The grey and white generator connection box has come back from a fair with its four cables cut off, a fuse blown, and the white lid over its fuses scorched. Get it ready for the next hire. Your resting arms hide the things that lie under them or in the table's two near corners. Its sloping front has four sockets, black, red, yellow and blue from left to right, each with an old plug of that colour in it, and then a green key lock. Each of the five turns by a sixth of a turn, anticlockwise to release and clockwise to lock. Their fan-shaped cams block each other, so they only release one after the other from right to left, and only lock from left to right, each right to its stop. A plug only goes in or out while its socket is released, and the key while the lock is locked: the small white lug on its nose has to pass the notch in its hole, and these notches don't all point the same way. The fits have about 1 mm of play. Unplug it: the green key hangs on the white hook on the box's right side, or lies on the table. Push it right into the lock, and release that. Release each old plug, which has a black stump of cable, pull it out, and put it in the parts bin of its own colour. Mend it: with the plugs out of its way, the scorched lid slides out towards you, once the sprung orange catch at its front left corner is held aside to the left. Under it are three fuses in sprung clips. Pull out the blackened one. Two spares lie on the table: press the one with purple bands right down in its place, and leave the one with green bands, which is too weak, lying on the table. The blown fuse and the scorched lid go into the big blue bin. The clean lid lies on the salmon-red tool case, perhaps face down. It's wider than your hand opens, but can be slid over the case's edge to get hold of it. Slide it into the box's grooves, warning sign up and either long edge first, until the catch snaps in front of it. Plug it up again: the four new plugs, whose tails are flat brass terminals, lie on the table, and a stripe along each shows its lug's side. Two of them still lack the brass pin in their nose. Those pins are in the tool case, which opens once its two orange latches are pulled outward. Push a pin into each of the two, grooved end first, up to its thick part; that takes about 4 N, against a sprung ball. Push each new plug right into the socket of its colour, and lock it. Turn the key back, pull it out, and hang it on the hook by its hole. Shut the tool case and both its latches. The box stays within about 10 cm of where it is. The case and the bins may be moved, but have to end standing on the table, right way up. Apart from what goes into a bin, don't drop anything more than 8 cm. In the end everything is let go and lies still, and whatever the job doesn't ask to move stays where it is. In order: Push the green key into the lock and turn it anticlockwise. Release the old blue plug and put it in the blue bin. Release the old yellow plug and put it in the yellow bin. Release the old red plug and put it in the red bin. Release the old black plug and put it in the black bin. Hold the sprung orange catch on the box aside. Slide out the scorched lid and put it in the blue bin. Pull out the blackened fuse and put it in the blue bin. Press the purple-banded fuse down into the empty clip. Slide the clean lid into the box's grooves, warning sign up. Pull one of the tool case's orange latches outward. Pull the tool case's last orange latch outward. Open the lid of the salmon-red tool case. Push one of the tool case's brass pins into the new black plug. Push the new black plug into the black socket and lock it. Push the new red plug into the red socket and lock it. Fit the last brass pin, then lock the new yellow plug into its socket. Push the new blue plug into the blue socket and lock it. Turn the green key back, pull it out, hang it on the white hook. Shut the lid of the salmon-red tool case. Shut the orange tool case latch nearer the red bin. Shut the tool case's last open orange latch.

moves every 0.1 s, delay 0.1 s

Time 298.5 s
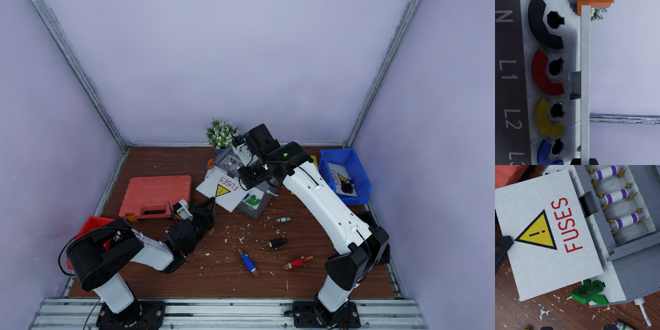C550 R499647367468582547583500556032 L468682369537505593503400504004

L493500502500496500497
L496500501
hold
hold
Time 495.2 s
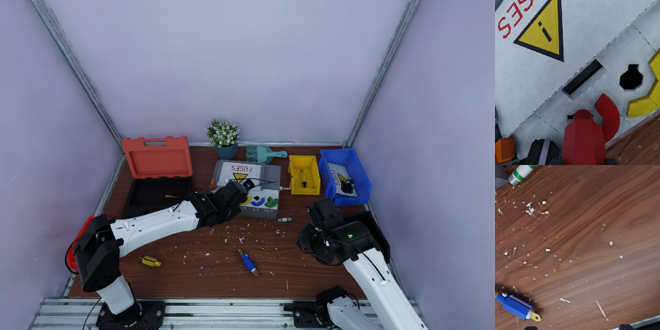C550 R546679323492595532581525447049 L484682368507571570564551442026

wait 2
L500499497
L501497495
L499498495
L497498495498500500490
L497498495
L497498495
L497498495
L497498495
L497498495
L498497496
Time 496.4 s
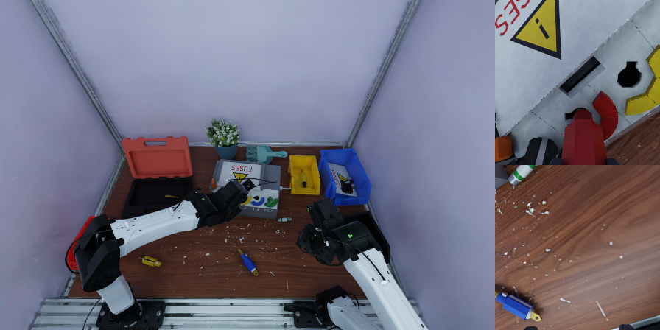C550 R546679323492595532581525447049 L484682368507572569563551441026

L499495497
L499495498
L499495498
L500496499
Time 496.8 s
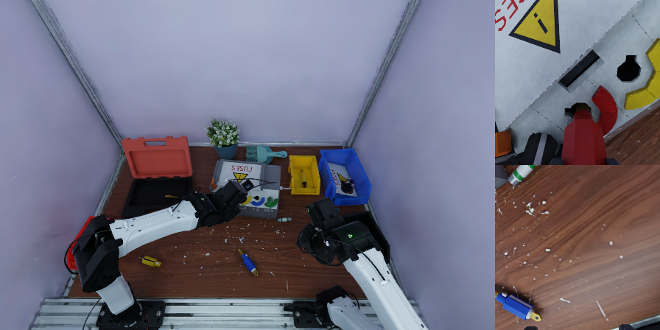C550 R546679323492595532581525447049 L483682367506573569563550441026

L501497500
L501498501
L501498501
L501498501
L501498501
L501498501
L501498501
L501498501
L501498501
L501498501
L501498501
L501498501
L501498501
L500498501
L500498501
L501498503502499500490
L502498505
L502498505
L502498505
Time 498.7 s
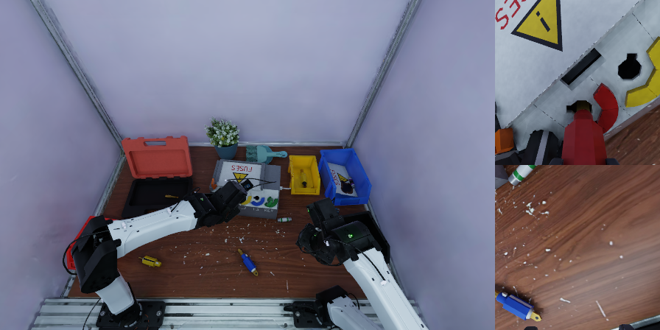C550 R546679323492595532581525447049 L483682367507573569563550441026

L502499504
L502500503
L502501504
L502502505
L502504505
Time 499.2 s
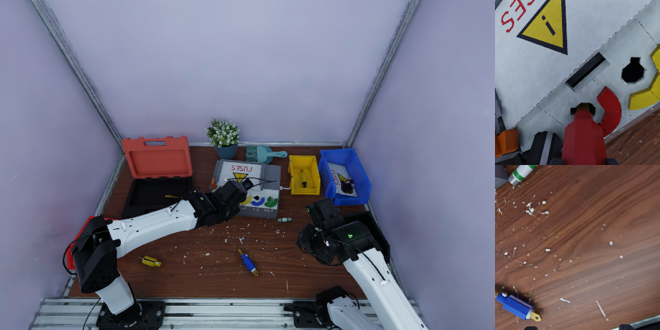C550 R546679323492595532581525447049 L483681367506572569564550442026

L503505505
L503506504
L503506504
L502505503
L502505503
L502505503
L502505503
L501504502
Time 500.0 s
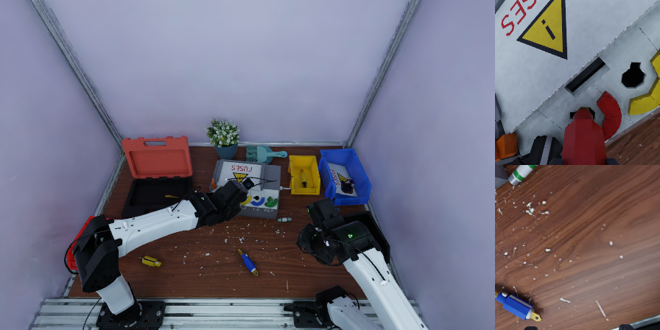C550 R546679323492595532581525447049 L484681368507571570564550442026

L500502501
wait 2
L497503500499500501490
L495505499498499502490
L494506498498499503490
L492507497497499504490
L490509496497499505490
L489510496496499506490
L487512495496499507490
L485514494495499508490
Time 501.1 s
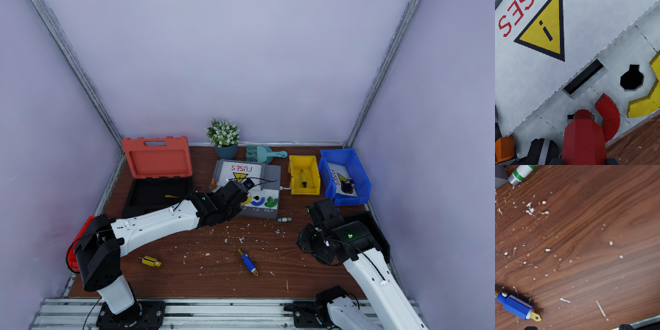C550 R546679323492595532581525447049 L484682368506572570564551442026

L486513493495499507490
L487512493495499506490
L487512493495499506490
L485514493495499508490
L483517492494499509490
L483517493494499508490
L483517493494499508490
L486516494495499507490
L488514496496499506490
L488514496496499506490
L490512497496499505490
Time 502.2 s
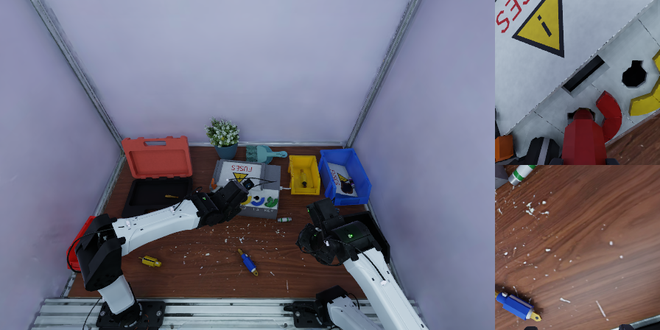C550 R546679323492595532581525447049 L484683369505572569564551442026

L491510499497499504490
L491510498497499504490
L493507499498499503490
L495505500499500502490
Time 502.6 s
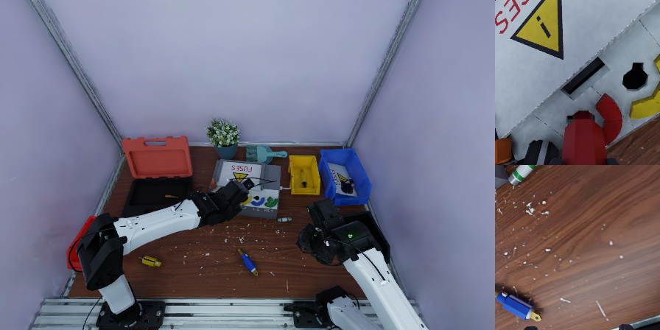C550 R546679323492595532581525447049 L484683369505572569564551442026

L495505500
L496506502499500501490
L498507504
L498507505
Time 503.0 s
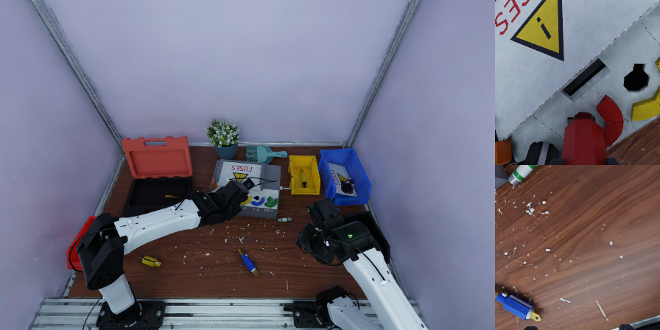C550 R546679323492595532581525447049 L484683370505572570564551442026

L500506506500500499490
L501504506
L501503506
L501502505
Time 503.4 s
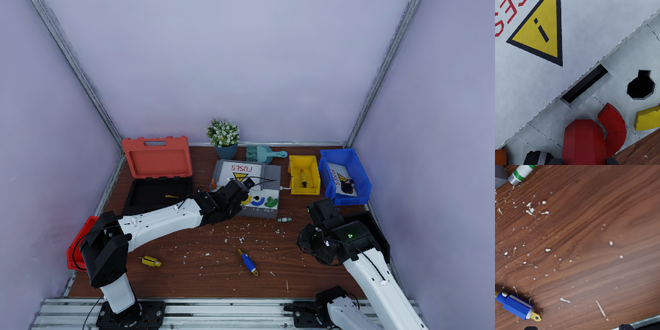C550 R546679323492595532581525447049 L484685371505572570564551443026

L501500503
L501500503
L500500503
L501500503
L501500503
L501500502
L501500502
L501500502501505504490
L501500502502511509490
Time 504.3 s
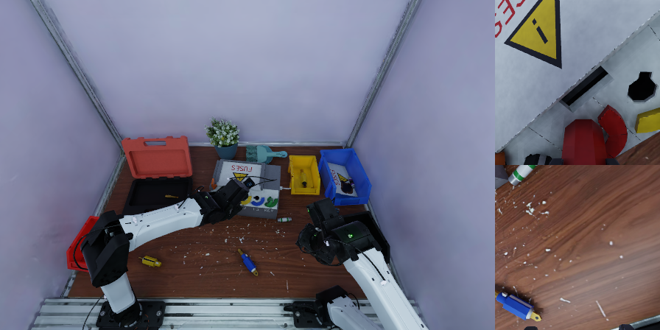C550 R546679323492595532581525447049 L484685372505572569563552442026

L501500502502515514490
L501500502502517516490
L501500502503518518490
L501500502503518518490
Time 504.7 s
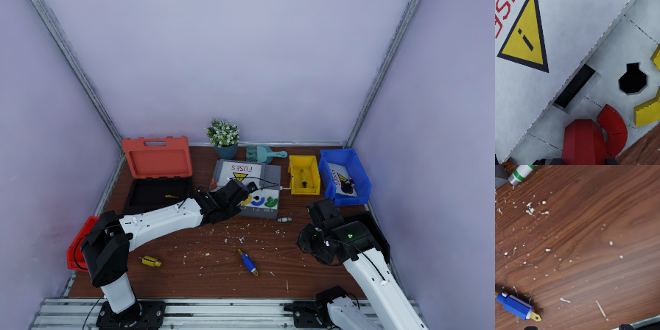C550 R546679323492595532581525447049 L484685371505572570548559435026

L500500502503519519490
L500500502503519519490
L500500501504519519490
L500500501504519519490
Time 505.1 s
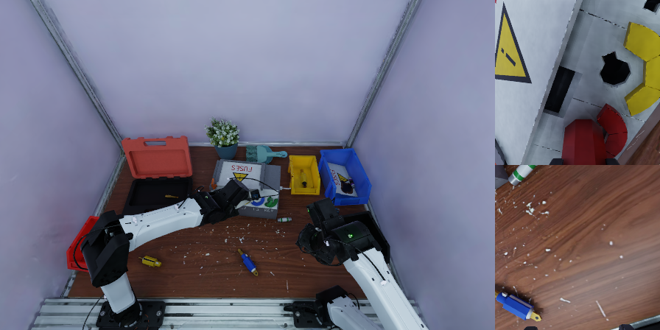C550 R546679323492595532581525447049 L484686371505571570523567430026

L500500501504519519490
L500500501504519519490
L500500501504518519490
L500500501505518519490
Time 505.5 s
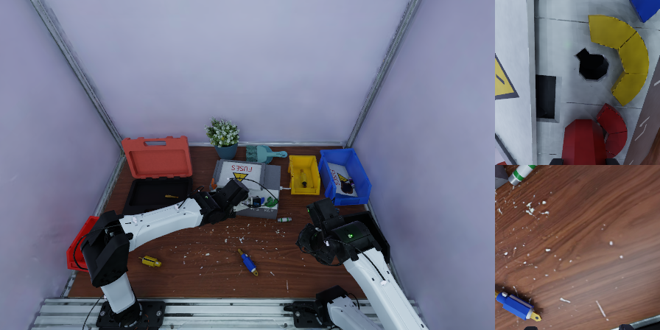C550 R546679323492595532581525447049 L484686371505571570497570429026

L500500501505516517490
L500500501504514514490
L500500501504513513490
L500500501504512512490
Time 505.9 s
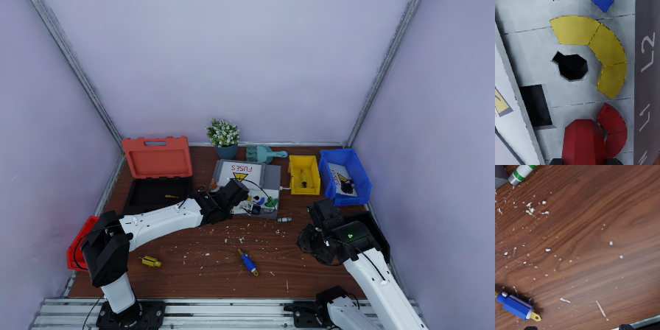C550 R546679323492595532581525447049 L484686371505571570474569432026

L500500501504512511490
L500500501504511511490
L500500501504511510490
L500501501504511510490
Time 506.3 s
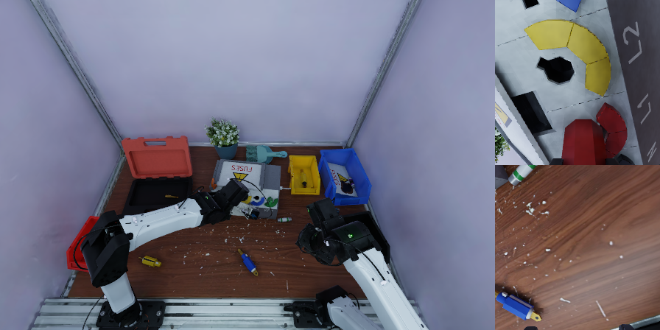C550 R546679323492595532581525447049 L484686371505571571458566437026

L500501501504508507490
L500500500500500500490
L500500500500500500490
hold
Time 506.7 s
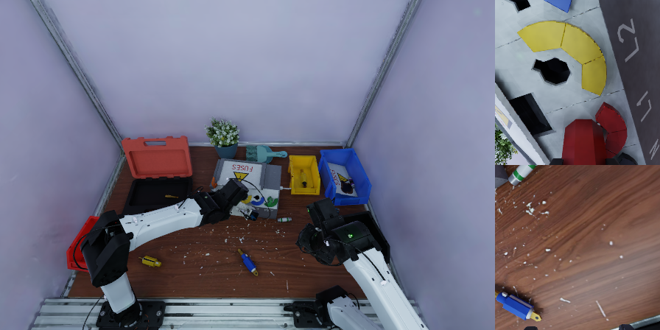C550 R546679323492595532581525447049 L484686372506570571455566439026

hold
hold
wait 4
L500500499500500500517
L500500499500500500517
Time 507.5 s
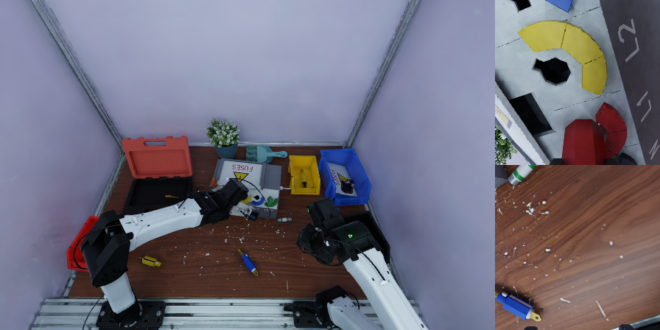C550 R546679323492595532581525447049 L484686372506570571455566439027

L500500499500500500513
L500502496
L500503495
L500504495
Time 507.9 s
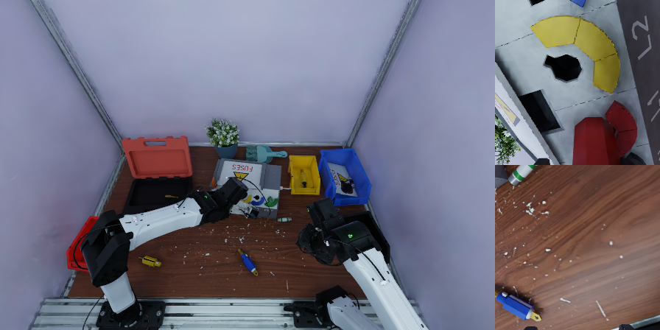C550 R546679323492595532581525447049 L484685373506569572456567440042

L499504495
L498503496
L497491483
L497478470
L490475460496500502500
L483472456495500502500
L478477465495498501500
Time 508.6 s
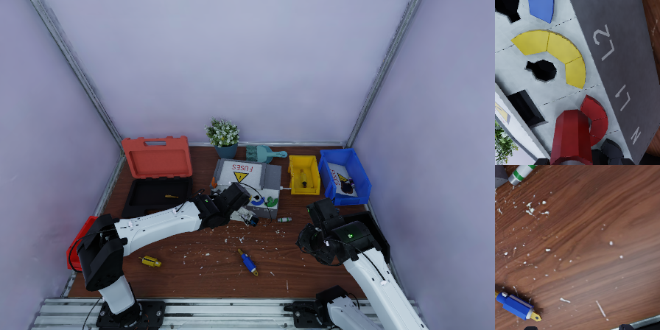C550 R546679323492595532581525447049 L484683365505572570452563439042

L471492467493497504500
L466506467490497506500
L462514465488497508500
L461514461487497508500
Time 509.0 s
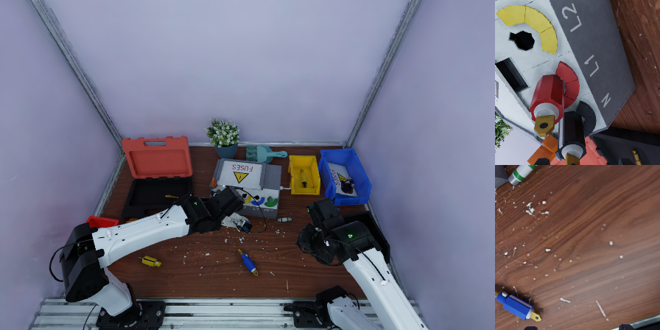C550 R546679323492595532581525447049 L477680357501575566450557435042

L462513460486498507500
L463512459486498507500
L462512459486498507505
L461512458486497508505
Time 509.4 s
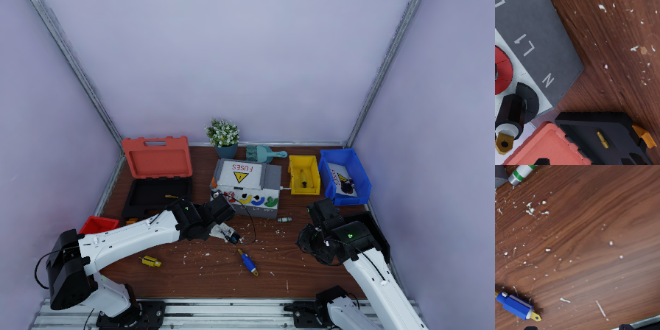C550 R546679323492595532581525447049 L466683347493582557447545429043

L461512458486497508500
L460511458486497508500
L459510458486496508500
L458510458486496508500
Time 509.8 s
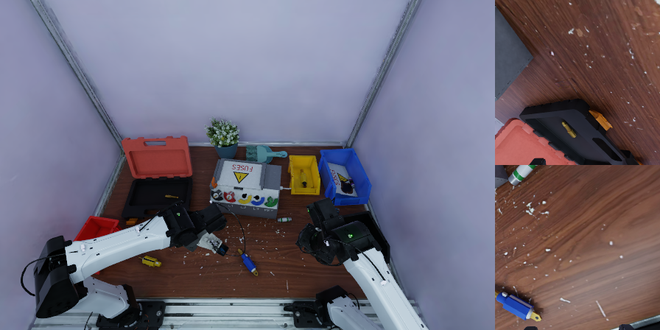C550 R546679323492595532581525447049 L456686338485586548445533423046

L457509458486496509500
L456508457486496510500
L456508458486496510500
L455510459486495510500
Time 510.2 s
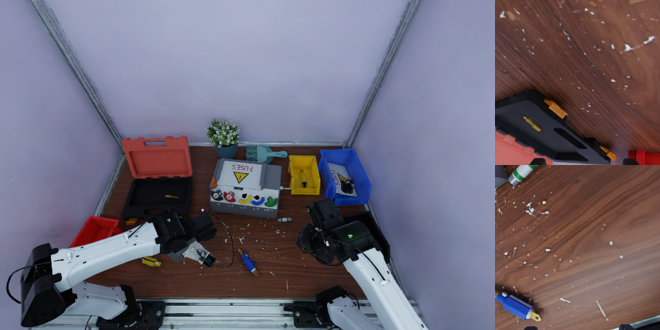C550 R546679323492595532581525447049 L445688329476589539445521419046

L454512461486495510500
L456512463487495510500
L465509470489496508500
L472512479491496506500
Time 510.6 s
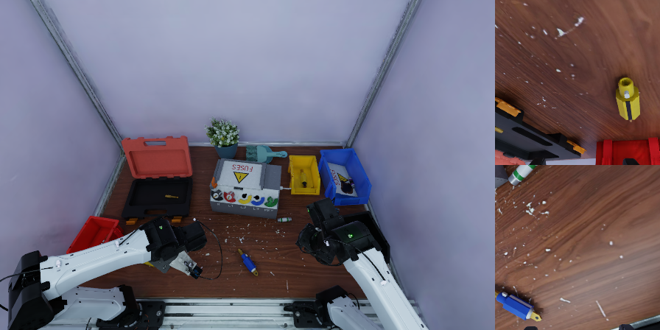C550 R546679323492595532581525447049 L434691320468590530445509417046

L477515486493496504500
L479518488494497503500
L483516491496499501500
L487513492496500500500
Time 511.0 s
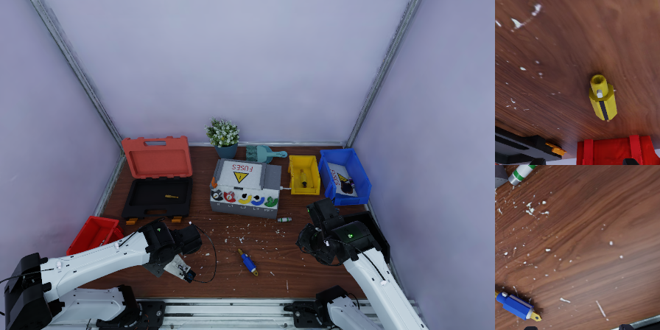C550 R546679323492595532581525447049 L428695318463589525449503414046

L489511493497500500500
L490511493496500501500
L490511493496500501500
L489510493496500501500
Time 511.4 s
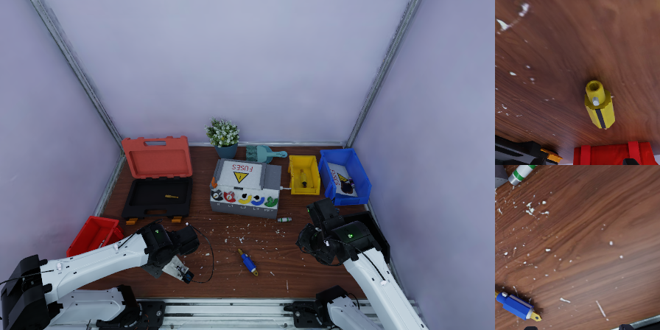C550 R546679323492595532581525447049 L427698318463589525449503414046

L490509493496501501500
L491507492497501501500
L493504492497501501500
L493502492497500501500
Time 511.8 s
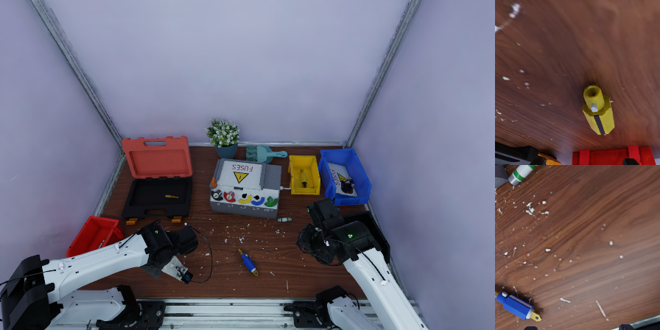C550 R546679323492595532581525447049 L425700318463589524449502414046

L493502492497500501500
L493502492497500501500
L493502492497500501500
L494502492497500501500
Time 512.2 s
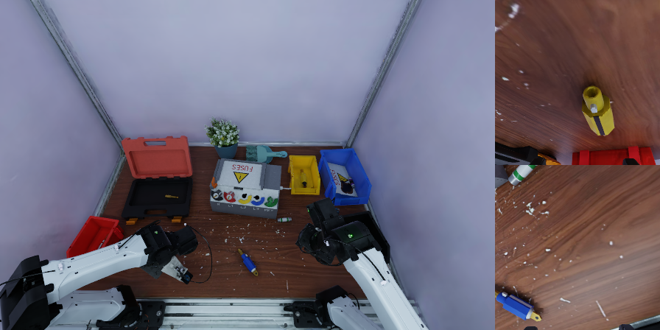C550 R546679323492595532581525447049 L425700318463590525449502414046

L495501493497500501500
L496501495
L497500497
L498500498
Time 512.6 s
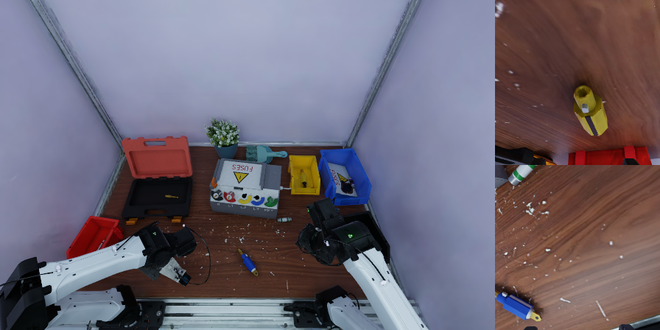C550 R546679323492595532581525447049 L424700317462590523449501414046

hold
hold
hold
hold
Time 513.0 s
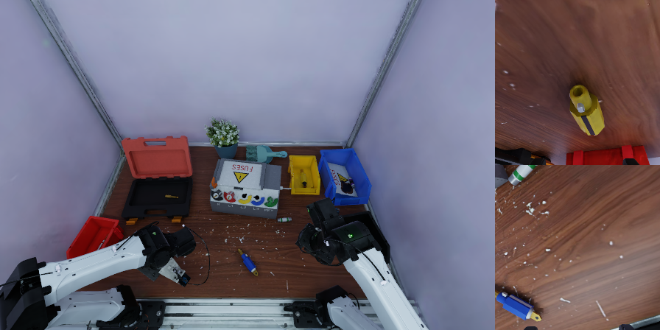C550 R546679323492595532581525447049 L423700317462590522449500414046

L499503501500498500500
L497505502500495500500
L496507503500493500500
L497508505501491500500
L499509506501491499500
L500508505501492499500
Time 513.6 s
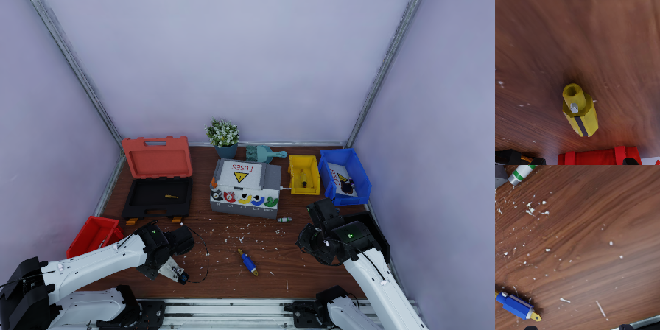C550 R546679323492595532581525447049 L421702317460589519454498411046

L500509505502492499500
L500509505502492499500
L499510505502491499500
L499510506502490499500
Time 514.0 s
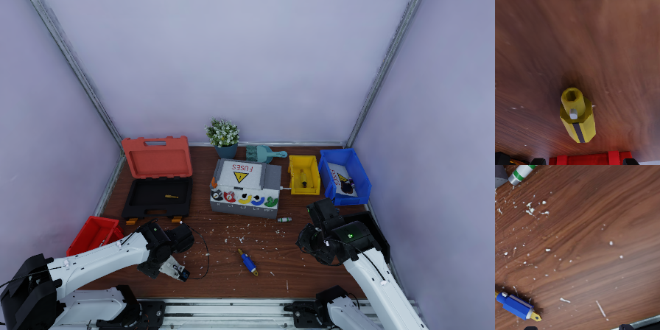C550 R546679323492595532581525447049 L420704317458589516460498409046

L499510506502490499500
L499510506502490499500
L499510506502493499500
L499511505502495499500
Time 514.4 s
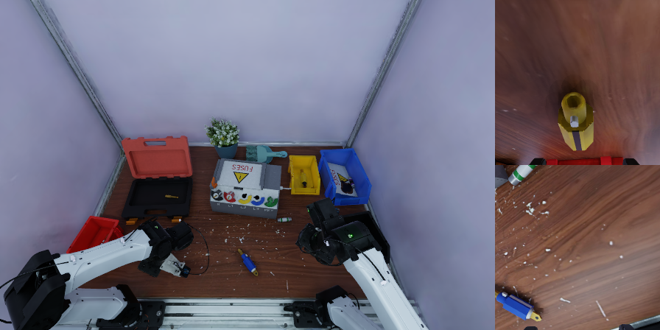C550 R546679323492595532581525447049 L419706318457589513467498406046

L499511505502496499500
L500510505502497499500
L500509505502498499500
L500510505
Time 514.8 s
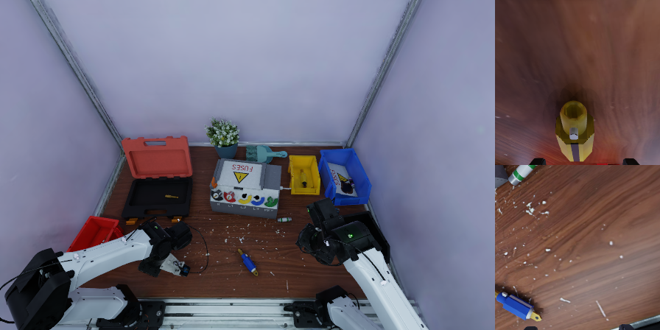C550 R546679323492595532581525447049 L418709319457589512470499405046

L499511505
L500509505
L500509505
L500509506
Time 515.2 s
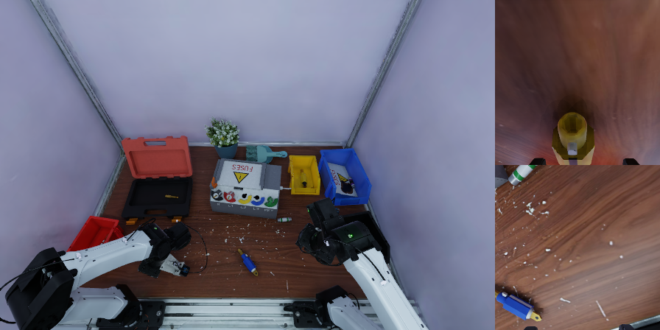C550 R546679323492595532581525447049 L417711319457590512472499404046

L499511505
L499510505
L499509506
L499509506
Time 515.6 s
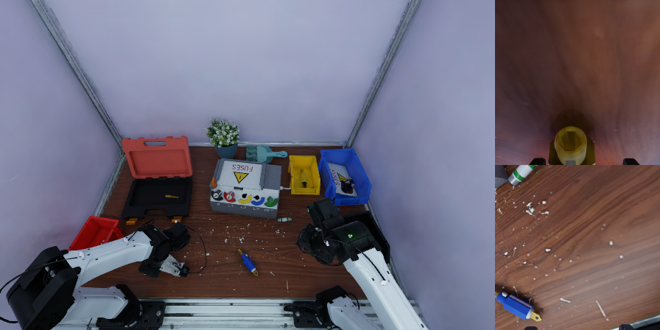C550 R546679323492595532581525447049 L416714319458590511472499404046

L499510506
L499509506
L500506506
L501504506
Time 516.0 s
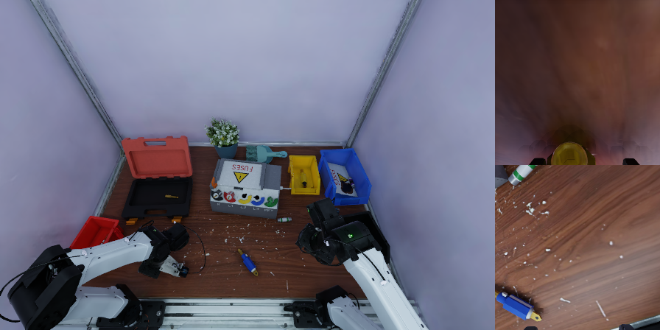C550 R546679323492595532581525447049 L415716319458590511472499404046

L501502505501500500494
L500502504501500501494
L500502504
L500502504
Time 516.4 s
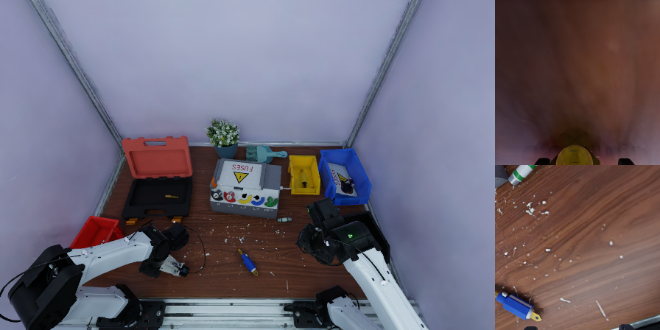C550 R546679323492595532581525447049 L415716319458590511472499404041

L500501504
L500500504
L500500503501500500473
L500499502501500500473
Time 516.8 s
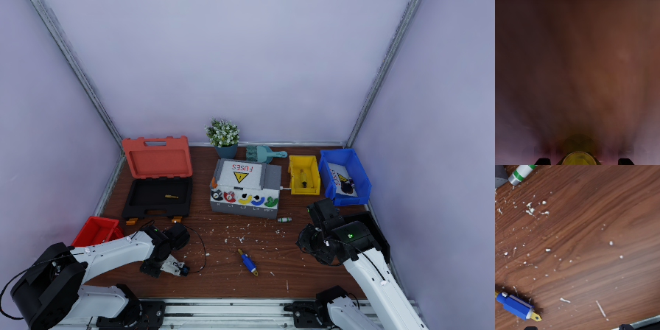C550 R546679323492595532581525447049 L415717320458590512472499404035

L500499501500500500486
L500499501500500500489
L500499501500500500489
L500499501500500500489
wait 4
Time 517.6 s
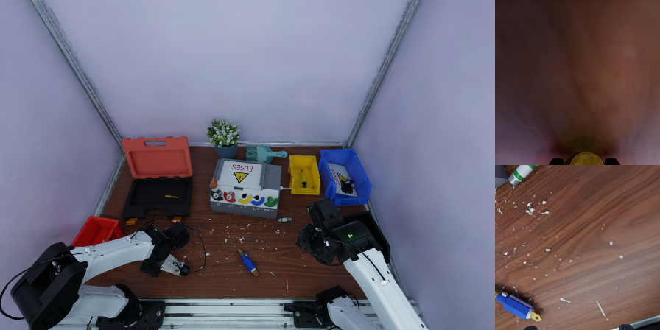C550 R546679323492595532581525447049 L415717320458590512472499404026

R496502503502493496500
R492505507504486492500
R491506510505483490500 L507486499
R494507512506484489500 L513473496
R496508512506485489500 L517462494
